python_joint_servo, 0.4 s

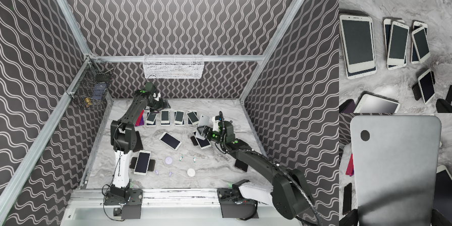R joints 21 70 38 -2 -11 39, 332 -149 160, 69 46 -56, 4 -79 -61, 78. L joints -16 126 120 -58 28 -24, 487 95 177, 27 -53 -80, -3 -84 54, 89. Camera -116 61 900, 62 -1 -78, -1 -100 0
right.servo_j([0.371, 1.214, 0.656, -0.035, -0.191, 0.685])
right.gripper.move(0.078)
left.servo_j([-0.280, 2.191, 2.102, -1.015, 0.484, -0.411])
left.gripper.move(0.089)

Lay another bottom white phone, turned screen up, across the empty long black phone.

right.servo_j([0.539, 1.343, 0.571, 0.670, -0.197, 1.265])
right.gripper.move(0.037)
left.servo_j([-0.159, 2.112, 1.895, -1.096, 1.144, -0.313])
left.gripper.move(0.090)
